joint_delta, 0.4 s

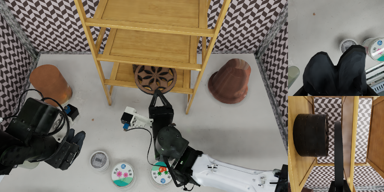R joints 57 87 43 47 52 -94, 333 -43 275, 100 8 2, -2 2 100, 9. L joints -26 61 73 -84 -1 2, 179 222 242, 28 -14 -95, -46 -89 -1, 73. Camera 2 -8 830, 51 1 -86, 1 -100 -1

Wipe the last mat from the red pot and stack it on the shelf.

R436568568494425510491 L609593468574508513459
